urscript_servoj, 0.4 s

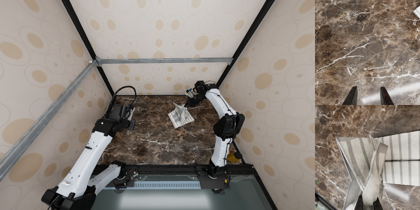R joints 8 120 121 -79 -26 -2, 430 -175 195, 13 46 -88, 24 -87 -43, 12. L joints -15 62 67 -61 0 0, 260 234 235, 54 -15 -83, -27 -96 0, 31. Camera -57 63 797, 64 0 -77, -1 -100 0
servoj([0.1314, 2.0965, 2.1184, -1.3836, -0.4573, -0.0377]) # right
rq_move(223) # right
servoj([-0.2566, 1.0787, 1.1691, -1.0661, 0.0033, 0.0054]) # left
rq_move(172) # left

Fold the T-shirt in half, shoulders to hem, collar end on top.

servoj([0.0172, 2.1275, 2.1047, -1.3133, -0.5068, -0.1974]) # right
rq_move(255) # right
rq_move(169) # left
